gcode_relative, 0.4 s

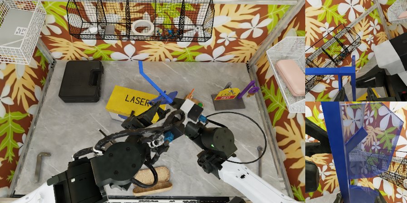R 300 -24 384, 52 77 36, 81 -59 9, 38. L 249 -29 438, 86 -49 -12, -48 -72 -51, 28. Camera 66 -2 834, 46 -1 -89, 1 -100 1

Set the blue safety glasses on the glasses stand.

T1 G91 G1 X0.0 Y0.0 Z0.0 A0.0 B0.0 C0.0 S26.3
T2 G91 G1 X0.5 Y-0.4 Z-0.6 A0.2 B0.1 C-0.1 S27.6
